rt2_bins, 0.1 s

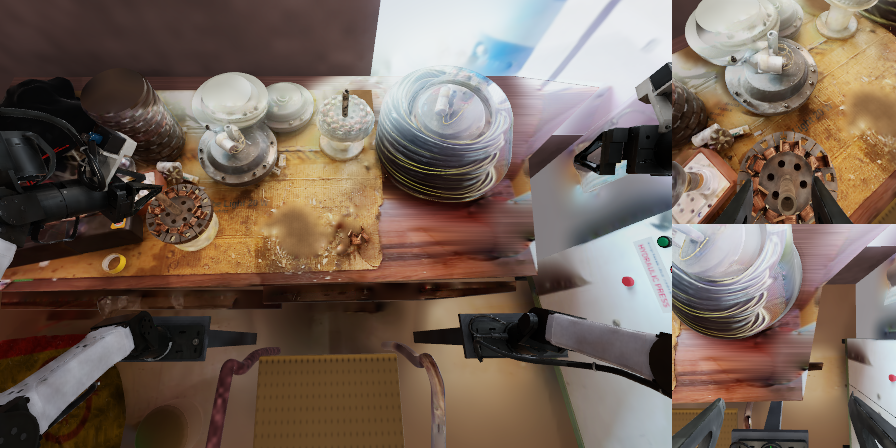R 273 -445 304, 46 1 -89, 0 -100 -1, 92. L 284 366 210, 59 -41 -69, -59 -81 -2, 39. Camera 3 6 708, 36 -1 -93, -1 -100 0

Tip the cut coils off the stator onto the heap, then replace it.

0 128 128 128 128 128 128 0 129 128 119 128 128 128 151
